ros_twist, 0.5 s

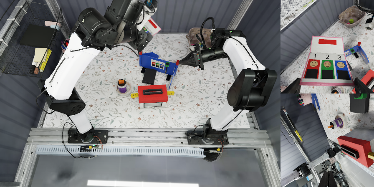R 295 -159 242, 1 90 -44, -36 -40 -84, 0. L 286 35 430, 74 -34 -59, -60 -72 -35, 77. Camera -196 23 840, 47 2 -88, 1 -100 -1

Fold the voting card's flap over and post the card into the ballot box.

right_twist: {linear: {x: 0.001, y: 0.000, z: 0.001}, angular: {x: 0.00, y: 0.01, z: 0.01}}
right_gripper: {position: 0.000}
left_twist: {linear: {x: -0.038, y: -0.035, z: -0.004}, angular: {x: 1.24, y: -0.59, z: -0.95}}
left_gripper: {position: 0.036}
